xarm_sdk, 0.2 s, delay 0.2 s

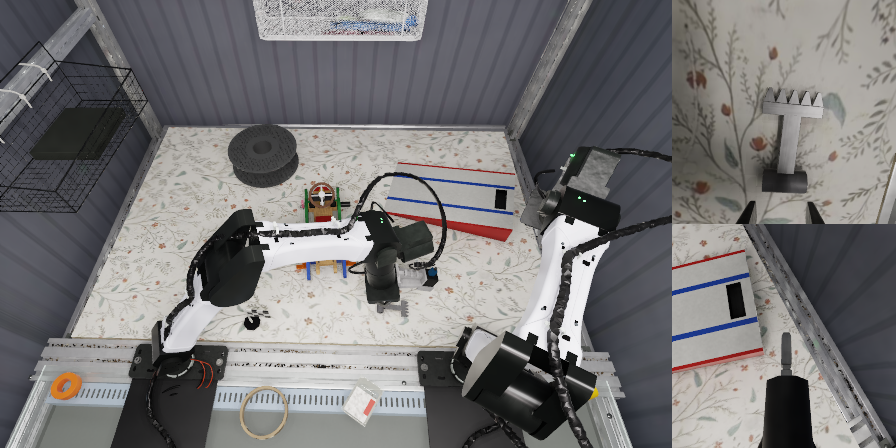R 240 -446 229, 54 -35 -76, -47 -88 8, 12. L 139 -134 48, -7 -14 -99, -100 -4 8, 28. Camera -189 -47 818, 56 3 -83, 3 -100 -1
right.set_servo_cartesian([240.4, -445.8, 229.3, 174.2, -39.9, -24.3])
right.set_gripper_position(114)
left.set_servo_cartesian([139.4, -134.2, 47.9, 175.6, -7.9, -87.2])
left.set_gripper_position(255)

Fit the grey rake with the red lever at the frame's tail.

right.set_servo_cartesian([232.7, -445.9, 225.8, 179.7, -40.3, -31.0])
right.set_gripper_position(0)
left.set_servo_cartesian([136.2, -150.7, 47.3, 180.2, -9.9, -92.2])
left.set_gripper_position(264)
